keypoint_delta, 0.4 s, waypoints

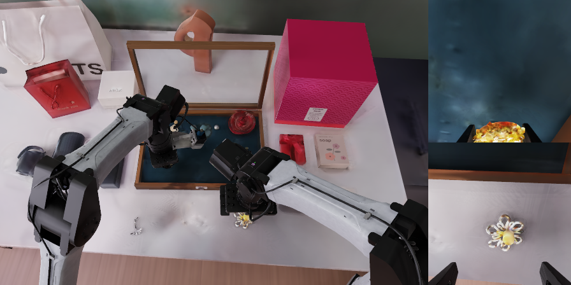R 73 733 217, -4 100 2, 100 4 2, 78. L -133 771 368, 1 100 4, 26 4 -97, 43. Camera 807, 0 88 48, 100 0 0

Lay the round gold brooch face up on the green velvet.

R502504499503503496513497492 L497511497500497474490502506
